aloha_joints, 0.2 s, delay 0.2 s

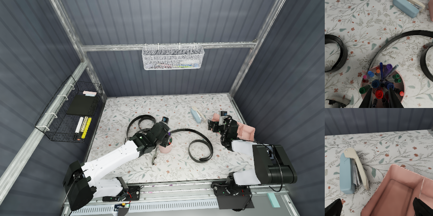R joints -1 82 25 33 -3 2, 386 -306 105, 91 2 -41, 0 -100 -6, 94. L joints -51 73 58 -33 -16 -17, 254 58 189, 61 -33 -72, -47 -88 0, 21. Camera -121 69 871, 64 -1 -76, -4 -100 -2
[-0.890, 1.282, 1.008, -0.579, -0.288, -0.300, 0.22, -0.012, 1.427, 0.428, 0.575, -0.046, 0.038, 1.00]

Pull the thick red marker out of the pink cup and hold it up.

[-0.883, 1.288, 0.925, -0.490, -0.287, -0.293, 0.21, -0.012, 1.427, 0.428, 0.575, -0.046, 0.038, 1.00]
